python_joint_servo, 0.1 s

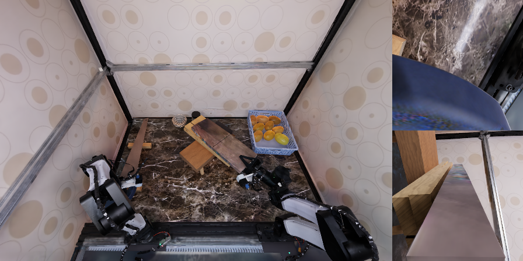R joints 12 66 9 57 -33 -88, 287 -150 188, 71 71 0, 3 -4 100, 19. L joints 38 86 58 -79 -1 104, 136 418 97, -23 -18 -96, -87 -39 29, 28. Camera -121 74 891, 65 0 -76, -1 -100 -1
right.servo_j([0.206, 1.154, 0.164, 0.994, -0.569, -1.528])
right.gripper.move(0.019)
left.servo_j([0.663, 1.501, 1.019, -1.387, -0.022, 1.816])
left.gripper.move(0.028)

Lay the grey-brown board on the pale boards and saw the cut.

right.gripper.move(0.000)
left.servo_j([0.648, 1.440, 0.909, -1.202, -0.087, 1.796])
left.gripper.move(0.000)
